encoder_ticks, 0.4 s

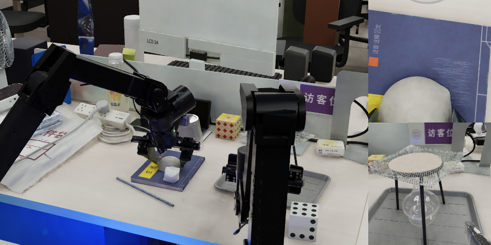R joints 23 93 17 70 19 2, 377 -215 113, 99 5 -14, 5 -100 -2, 87. L joints -34 130 106 -42 -17 -36, 468 60 26, 43 5 -90, 12 -99 0, 65. Camera -749 -468 699, 85 34 -39, 37 -93 0
2311,3103,2245,2840,2262,2075,87,1664,3531,3249,1570,1855,1635,65

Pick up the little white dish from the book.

2302,3057,2232,2811,2224,2110,87,1665,3524,3279,1532,1864,1634,59
